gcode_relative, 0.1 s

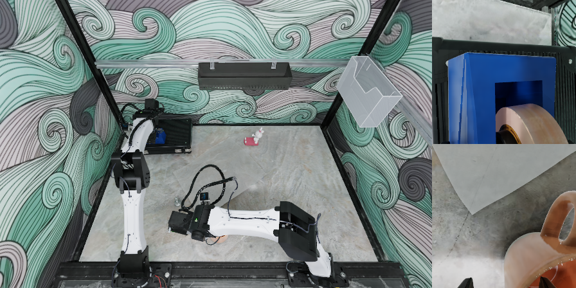R 148 77 74, 38 -4 -93, 5 -100 7, 47. L 584 386 116, 42 42 -80, 89 0 46, 80. Camera -128 36 876, 64 1 -76, 0 -100 -1

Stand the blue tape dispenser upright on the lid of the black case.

T1 G91 G1 X0.0 Y0.0 Z0.0 A0.0 B0.0 C0.0 S42.1
T2 G91 G1 X1.1 Y0.1 Z0.0 A0.0 B0.0 C0.0 S96.2
